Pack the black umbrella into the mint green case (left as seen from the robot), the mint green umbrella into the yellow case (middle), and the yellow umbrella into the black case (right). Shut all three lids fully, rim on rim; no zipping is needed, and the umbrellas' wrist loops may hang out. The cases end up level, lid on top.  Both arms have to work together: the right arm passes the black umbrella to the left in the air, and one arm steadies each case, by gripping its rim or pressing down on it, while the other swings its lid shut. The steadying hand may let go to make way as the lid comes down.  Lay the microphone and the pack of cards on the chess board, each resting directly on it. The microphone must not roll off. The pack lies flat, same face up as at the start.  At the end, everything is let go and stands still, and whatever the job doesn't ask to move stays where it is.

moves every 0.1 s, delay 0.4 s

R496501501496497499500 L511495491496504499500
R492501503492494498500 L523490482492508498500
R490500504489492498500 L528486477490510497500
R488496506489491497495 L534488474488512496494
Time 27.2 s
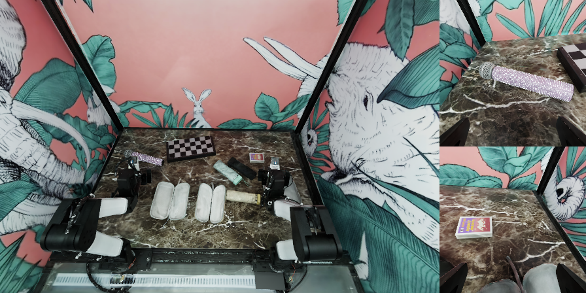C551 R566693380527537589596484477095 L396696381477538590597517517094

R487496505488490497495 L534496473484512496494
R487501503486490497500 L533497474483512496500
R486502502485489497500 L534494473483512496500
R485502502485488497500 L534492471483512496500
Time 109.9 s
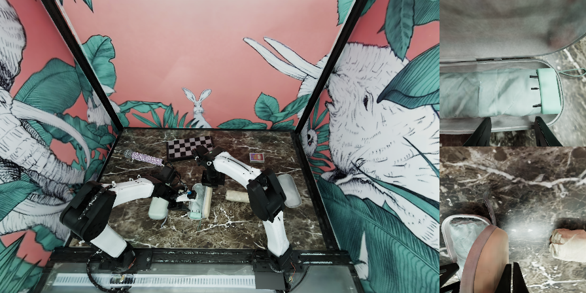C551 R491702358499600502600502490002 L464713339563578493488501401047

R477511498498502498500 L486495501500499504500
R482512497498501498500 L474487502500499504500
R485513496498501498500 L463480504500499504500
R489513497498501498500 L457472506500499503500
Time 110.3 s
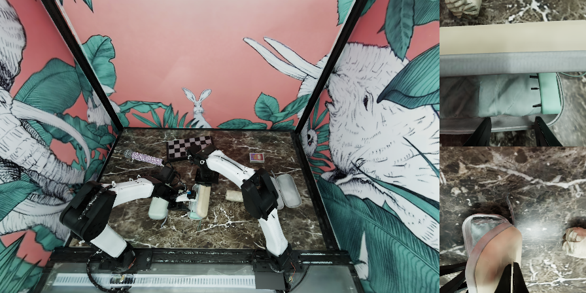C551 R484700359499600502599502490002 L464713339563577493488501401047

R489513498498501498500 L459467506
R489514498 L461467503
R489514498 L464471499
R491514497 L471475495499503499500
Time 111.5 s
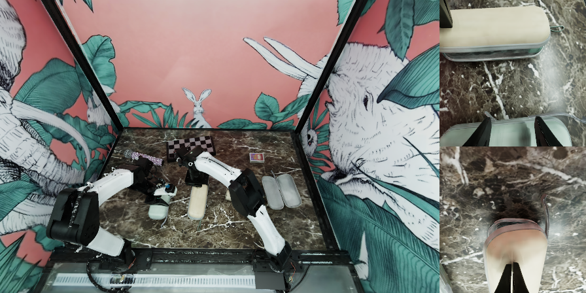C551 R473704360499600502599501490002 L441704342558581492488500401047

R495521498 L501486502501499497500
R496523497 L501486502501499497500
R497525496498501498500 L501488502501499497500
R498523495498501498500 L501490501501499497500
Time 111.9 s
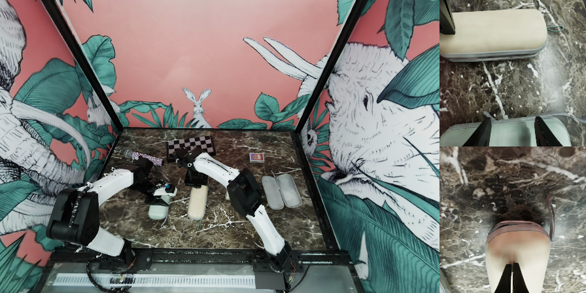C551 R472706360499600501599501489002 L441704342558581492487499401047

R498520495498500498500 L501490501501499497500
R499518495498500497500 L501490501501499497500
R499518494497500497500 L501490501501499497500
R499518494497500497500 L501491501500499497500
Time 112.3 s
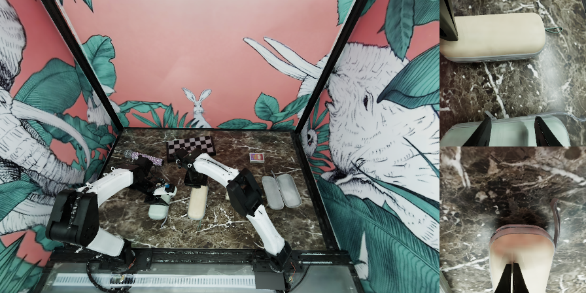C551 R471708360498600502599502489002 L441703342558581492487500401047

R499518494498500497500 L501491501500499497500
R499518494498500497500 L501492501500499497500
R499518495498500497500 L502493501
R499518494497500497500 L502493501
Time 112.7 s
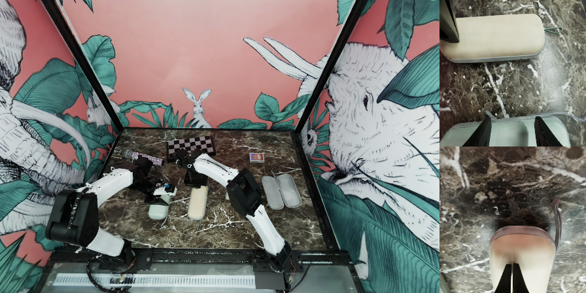C551 R471708361498600503599502489002 L441702342558581493487500401047

R499518494497500497500 L501493502
R499518495497500498500 L501493501
R499518494497500498500 L501493501
R499518494497500497500 L501494501
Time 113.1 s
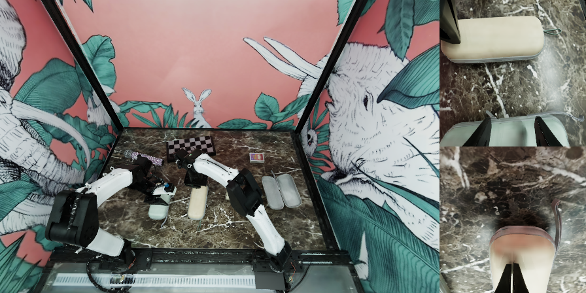C551 R471708361498600503599502489002 L441702342559580492487500401047

R499518494497500497500 L501494502
R499518495497500498500 L501494502
R499518495497500498500 L501494502
R499518494497500497500 L501494502
R499518494497500497500 L501494502
R499518494497500498500 L501495501
R499518495497500498500 L501496500
R499518495497500497500 L501498499
R499518494497500497500
R499518494497500498500
R499518494497500498500
R499518495497500497500
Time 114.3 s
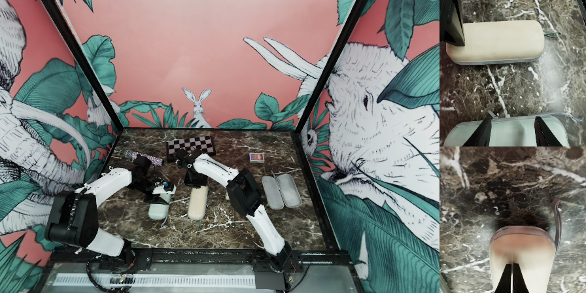C551 R471708361498600503599502489002 L441701342560579493488500401047

R499518494497500497500 L498485502507499503500
R499518494497500498500 L496470505514498506500
R499518495497500498500 L496472505513498506500
R499518494497500497500 L485482515514496509500
R499518494497500497500 L477497522513495512500
R499518494497500498500 L468505530515494513505
R499518495497500498500 L463504538519494514505
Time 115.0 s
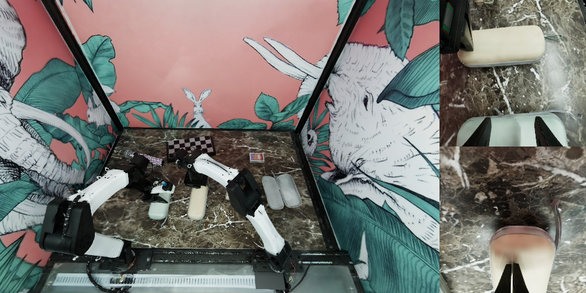C551 R471708361498600503599502489002 L441694343560580501489510401047

R499518494497500497500 L469503534518496512500
R499503494498500497500 L471504534518498512500
R499488494498500497500 L470505535519498512500
R499481495 L470506534518497511500
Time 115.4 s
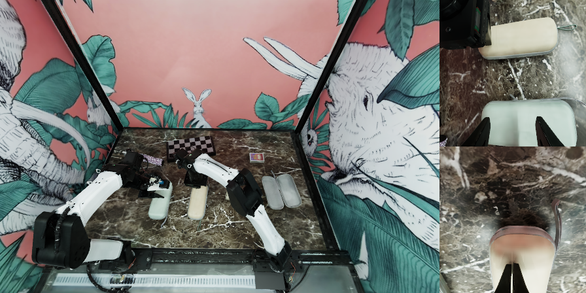C551 R471708361498600503599502489002 L435690348555582514492522403050

R502473498503500498505 L468508535519497512506
R509472498505500496505 L467510536519497512506
R512475497506500495500 L470509533517497511500
R520475506510499498511 L469509534517497511500
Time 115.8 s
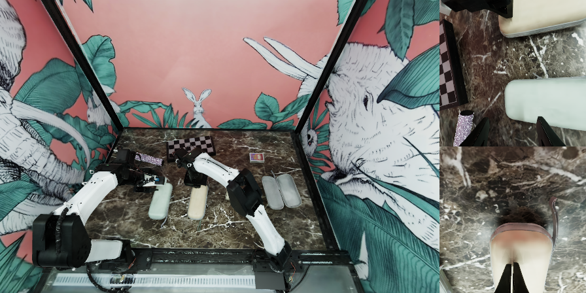C551 R471705361498600503599502489002 L427690357548583530493537408051

R527477516513499500511 L468510536518497512500
R530485519513499500506 L469512533516496511500
R532493527514499500511 L469511533516496511506
R533500532515499500511 L470509534516496511506
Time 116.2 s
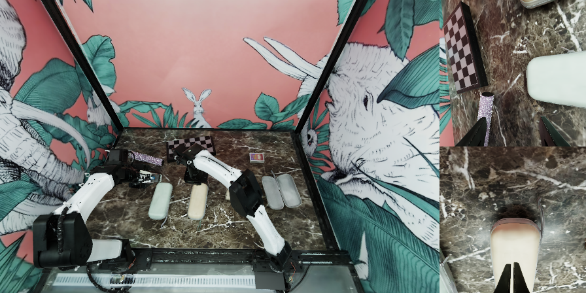C551 R473699361502600506599499489005 L419690366541579545492552415057

R534503532515498500506 L469508535517496511500
R521499526513497501500 L476508527513496509500
R519496528514497502511 L475508527513496509500
R522496529515497502511 L474507529514496509500
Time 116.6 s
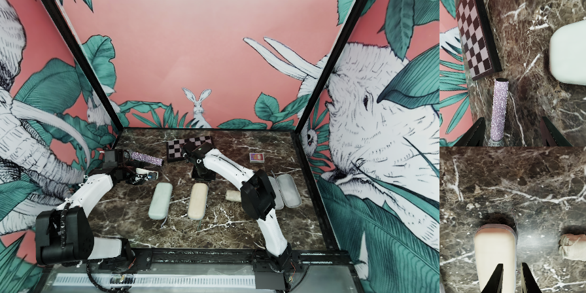C551 R484695364503599515599498489021 L411691374534574558489564424061

R530499530515497501506 L469508532516495510500
R522497526513497501500 L475508524512495508500
R522495529514497501511 L476506524513495508506
R523496530515497501511 L475505527515495509506
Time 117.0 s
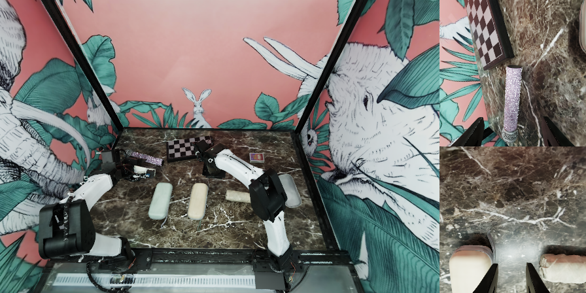C551 R494697371504597525599498489032 L405691381529568567486573433062

R529498530516497500506 L470508530516494510500
R522496526514498501500 L476508523512495508500
R523494529515497501511 L479509520511495508500
R524494531516497501511 L481510518510495508500
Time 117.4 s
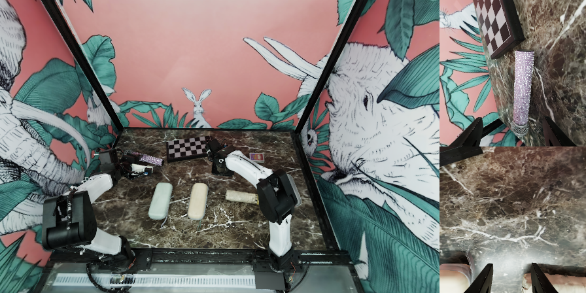C551 R503698377505594532599499490040 L400692387525562574484578440065

R529496532517496501506 L480516518510494508500
R521494527514497501500 L483516512507494506500
R521493529515497501512 L487513509501495505500
R521492531516496501511 L490509508496495503500
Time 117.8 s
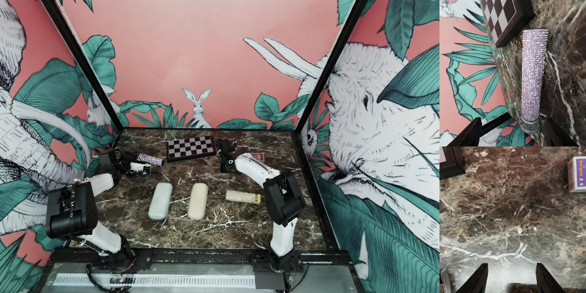C551 R513699382505591541600499490051 L395694394521555581481584449068

R527494532517496501506 L491511508491496502500
R521493526514497501500 L492511507492496502500
R519491528515496502511 L494515504488496501500
R519490530516495502511 L496519502485496501500
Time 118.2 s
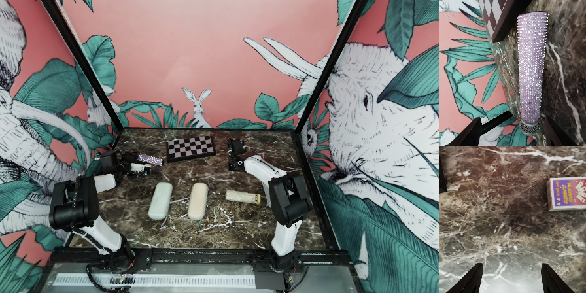C551 R524701389506586551600498492065 L392698397518552584478585452068

R525492532518495502506 L496520503483496500500
R520491527515496502500 L496518502486496501500
R519492528515496502511 L497521500485497501500
R518492530516495502511 L499522499483497501500
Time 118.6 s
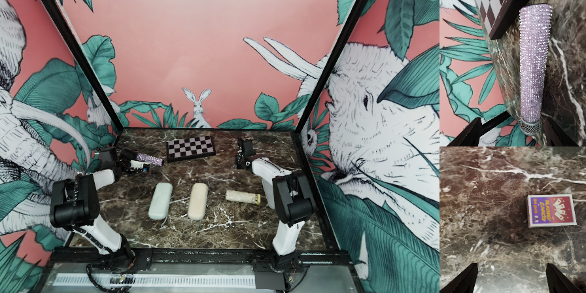C551 R534702395507581558600497492075 L391698399517557580479581446068

R520497529515494501506 L499521501483498501500
R520501525513495501500 L500519500485498501500
R513508522510495500506 L499519498489498501500
R505512519508495501506 L499518497492498502500
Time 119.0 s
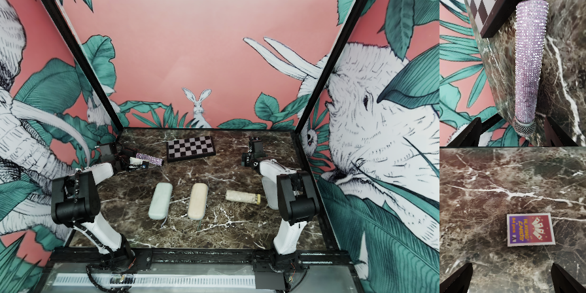C551 R544701402507574567600498492086 L390699400517567573480575436068

R500513517507495501500 L499517498494498502500
R500513514506496501500 L498513501496498503500
R501511512506497501500 L498511503498498503500
R502509511505498501500 L498510505499498503500
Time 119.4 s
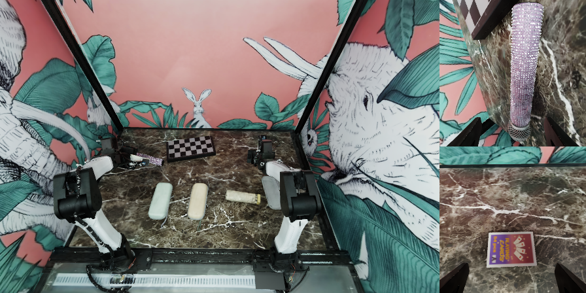C551 R552701407507568573600498492093 L390700400518574565482568429068

R501509510505498501500 L498510505499498503500
R501510510505497502500 L498510505499498503500
R501510510505497502500 L498510505499498503500
R500509508504498501500 L498510505499498503500
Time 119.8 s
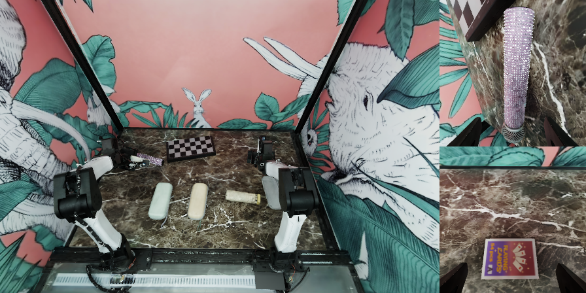C551 R553704410506565575600498494094 L390701399519576563482565427068

R498507505503498501500 L498510505499498503500
R496505504503498501500 L498508505499498503500
R497505504503498501500 L497503504
R496505504503498501500 L497499504
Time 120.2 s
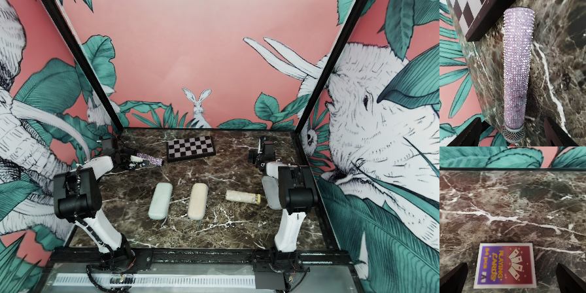C551 R555706412505564577600498494094 L390701399518576563482565426068

R496505503502498501500 L497497504
R496506503502498501500 L498497503
R497506503502498501500 L499498503
R497506503502498501500 L499499502
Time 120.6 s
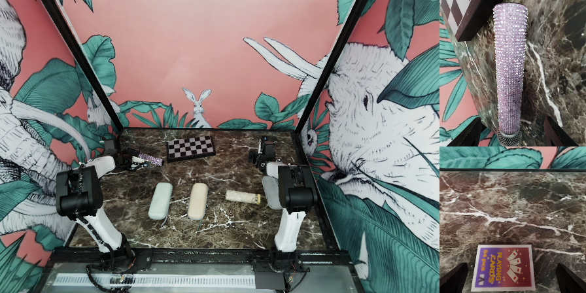C551 R555706413505563577600498494094 L390704399516578561481563425068

R497506503502498501500 L499498502
R496506503502498501500 L499498502
R496506503502498501500 L499499502
R496506502 L499499502
R497504502 L499499502
R497504502 L499499502
R497504502 L499499502
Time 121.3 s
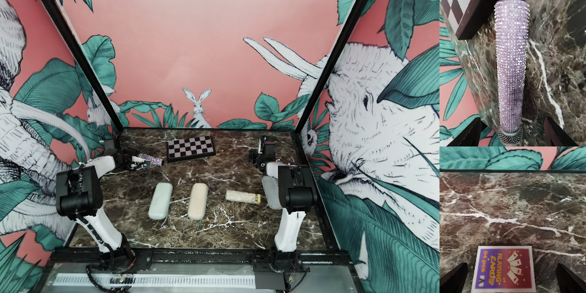C551 R555706413505563578600498495094 L390704400515577561481563425068

R497504502 L499499502
R497504502
R497504502
R497504501
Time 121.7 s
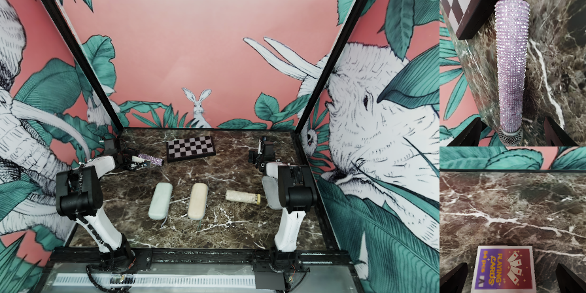C551 R555707413505563578600498495094 L390704400515577561481563425068

R499503500
hold
hold
hold
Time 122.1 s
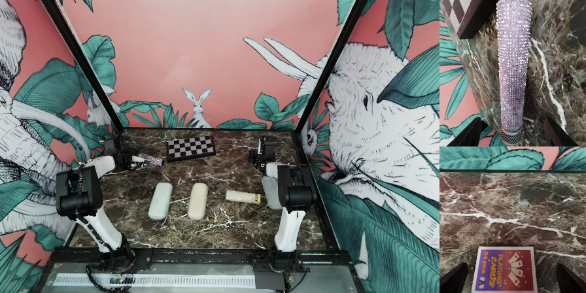C551 R554707413504562578600499495094 L390704400515577562481564425068

hold
hold
hold
R498502501
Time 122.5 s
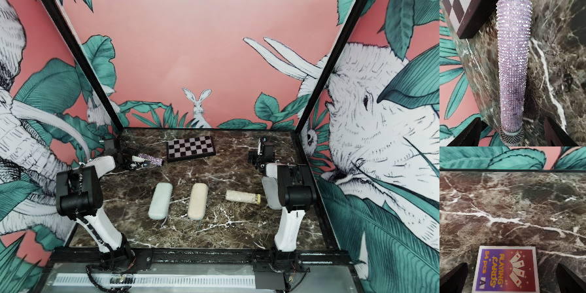C551 R554708413503562579600499496094 L389704400515577562481564425068

R496504502
R495506503
R497504503
R497500503
R496496503
R496495503
R496496503
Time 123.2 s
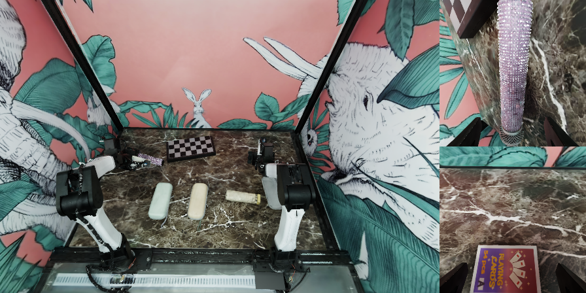C551 R554709413503562578600499496094 L389704400515577562481564425068

R496496503
R496496503
R496496503
R496496503
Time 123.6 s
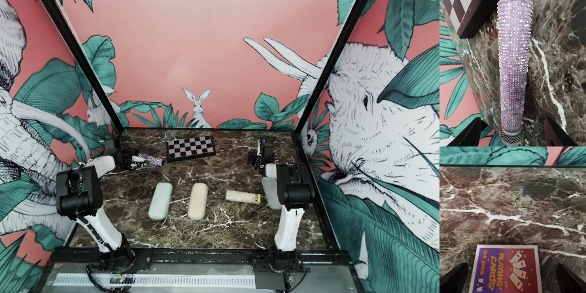C551 R554710413503563578600499496094 L389704400515577562481564425068

R496496503
R497496503
R499496503
R501496503
R501496503
R501497502
R501498501
hold
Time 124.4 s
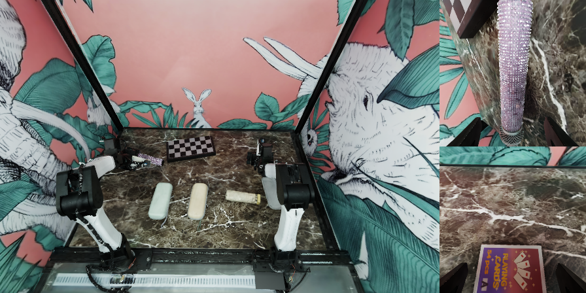C551 R553710413503563578600499497094 L389704400515577562481564425068

hold
R500502499
R500505498
R500507498
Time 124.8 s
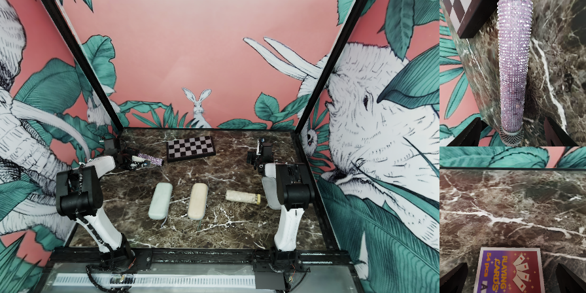C551 R553710414503562578600499496094 L389704400515577562481564425068

R500510497
R500513495
R500513494
R500515493
R500517493
R500516493
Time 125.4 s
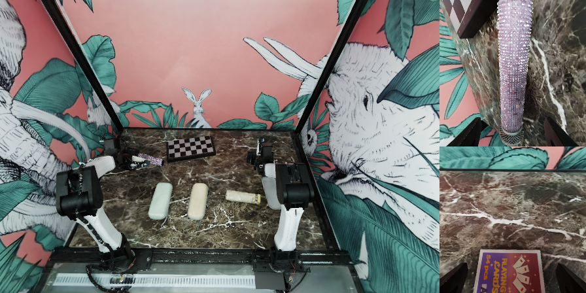C551 R553710415503561579600499496094 L389704400515577562481564425068

R500517493
R500516493
R500515493
R500516492
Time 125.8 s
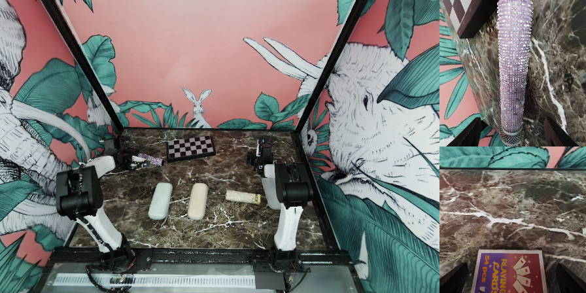C551 R553712415503560580600499496094 L389704400515577562481564425068

R500517493
R500516493
R500517493
R500516492
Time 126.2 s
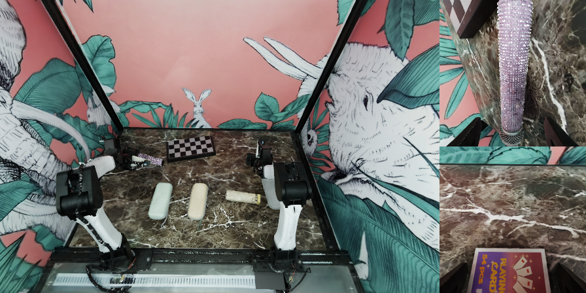C551 R553714415503560580600499496094 L389704400515577562481564425068

R500515493
R500516493
R500517492
R500518491497499500500
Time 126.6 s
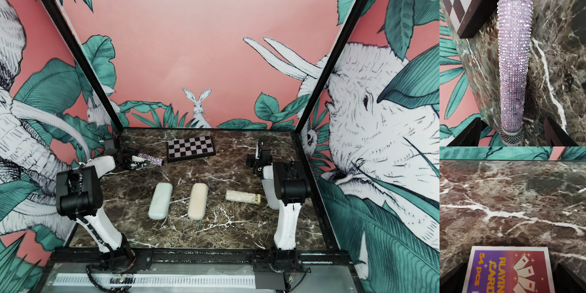C551 R553717415503561579600499496094 L389704400515577562481564425068

R500518490496499500500
R500518489495499500500
R500518488495499500500
R500518487494499500500
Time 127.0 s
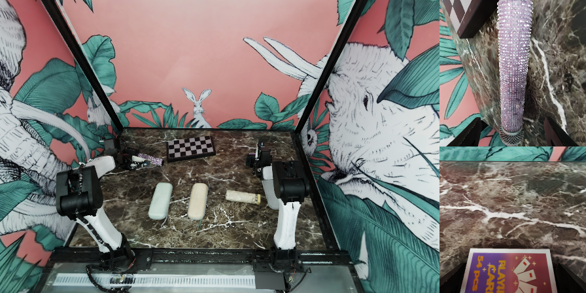C551 R553718416503559581600500496094 L389704400515577562481564425068

R500518487494499500500
R500518487494499500500
R500518487494499500500
R500518487494499500500
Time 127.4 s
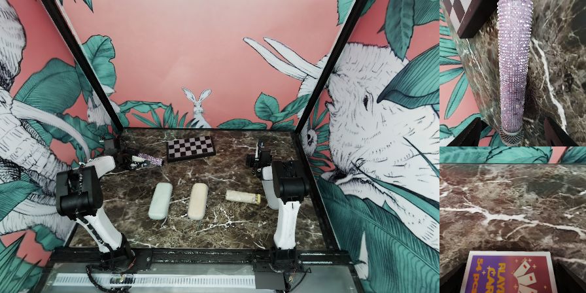C551 R553718416503558582600500496094 L389704400515577562481564425068

R500518487494499500500
R500518487494499500500
R500518487494499500500
R501518488493499500500
R501518489493499500500
R500500500500500500500
hold
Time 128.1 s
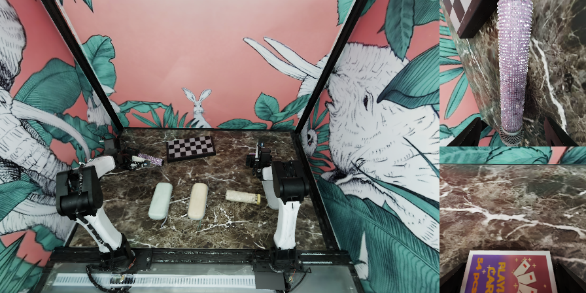C551 R553718416503557582600500496094 L389704400515577562481564425068

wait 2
R500501499498500500488 L505512507500501500500
R500501500496499500488 L509524515
R500501499496499500494 L509524515
R500501499494499500487 L509523517501501500500
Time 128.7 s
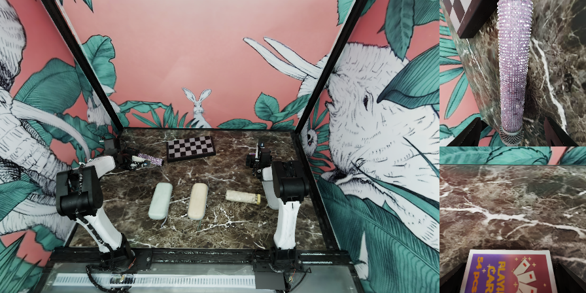C551 R553718416503556582600500496094 L389704400515577562481564425068

R500501499493499500488 L506517520
R500501498493499500489 L504512522504500500491
R501501497494499500489 L504515516502499500491
R500500500500500500489 L500500500
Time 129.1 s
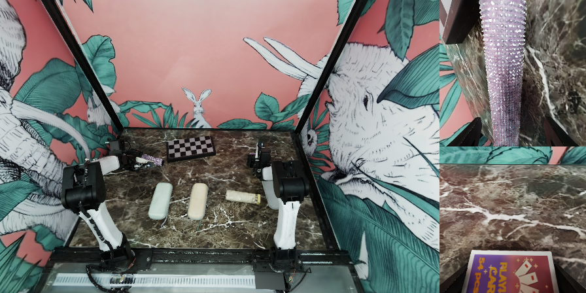C551 R553718416503557582600500496082 L392711403516578560480562424068

L500500500500500500505
L501500493498500500505
L503500493
L501501492
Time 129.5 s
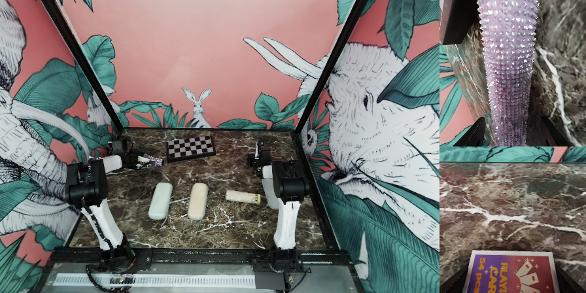C551 R553718417503559581600500496081 L392713407516576562479564426059

L500501492
L501502493497500500483
L502503494497500500483
L502504498498500500492
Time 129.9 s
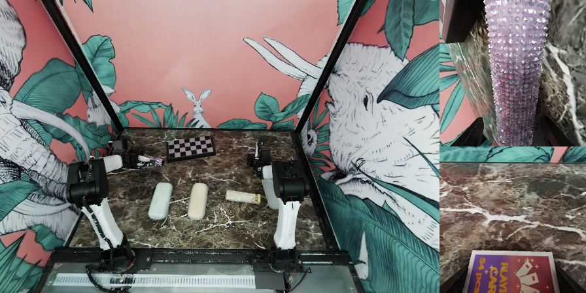C551 R553718417503559581600500496081 L392713409516576564479565427063

L502505501
L501504502
L502506504
L503507507
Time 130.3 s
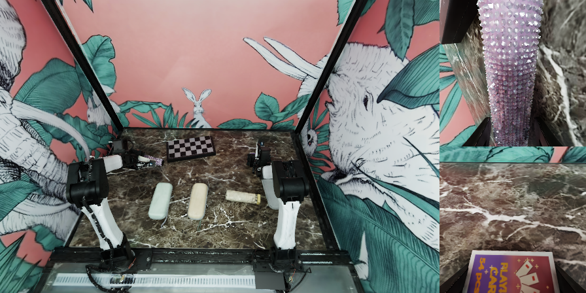C551 R553718417503559581600500496081 L392714408516577562480564426047

L503507507
L503506505
L503506503
L503507502499500499486
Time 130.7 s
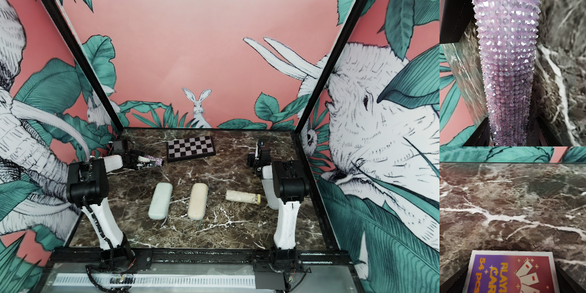C551 R553718417503559581600500496081 L392714408516577562480564426047

L503506502499500499486
L503505502500500499492
L502504501
L503504501
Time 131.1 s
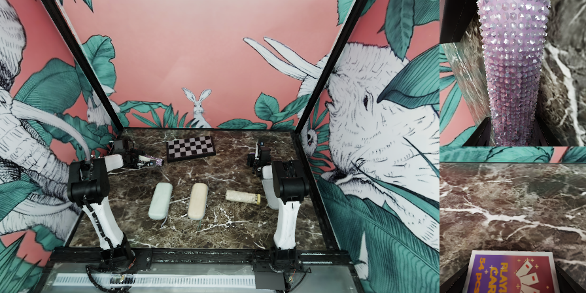C551 R553718417503559581600500496081 L392715409516577562479564426044

L503504501
L503504501499500500485
L503504501
L502504501
L502504501
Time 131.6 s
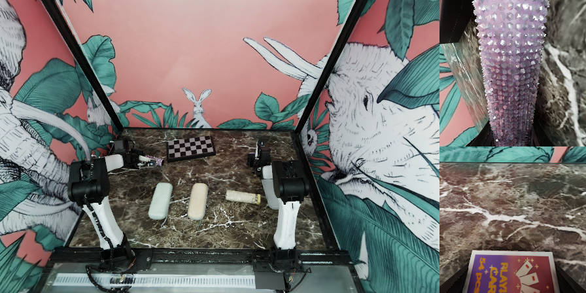C551 R553718417503559581600500496081 L392715409516577562479564426036

L503504501
L502504501
L502504501
L502504501
L502504501
L503504501
L502504501
L502504500
L502504499
L502504499
